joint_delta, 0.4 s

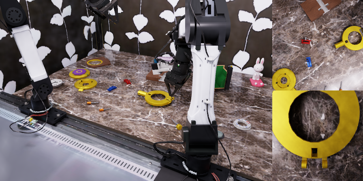R joints 28 104 74 -54 -7 -59, 301 -118 69, 3 17 -99, 100 -5 2, 54. L joints -33 81 106 -84 -4 -6, 261 148 332, 46 -22 -86, -44 -90 -1, 94. Camera -500 -400 527, 76 44 -48, 49 -87 -1

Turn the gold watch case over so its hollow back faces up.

R500500496497494502499
